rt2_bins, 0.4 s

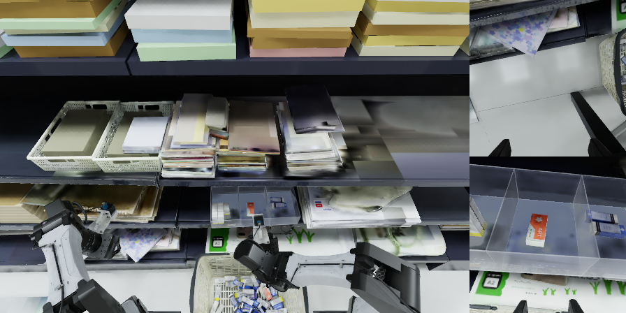R 264 -45 71, 86 3 -51, 8 -99 8, 33. L 192 430 125, 21 -5 -98, -18 -98 1, 63. Camera -83 35 882, 65 0 -76, 0 -100 0

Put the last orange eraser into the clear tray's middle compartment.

0 106 112 43 121 165 147 154 128 128 128 128 128 128 89
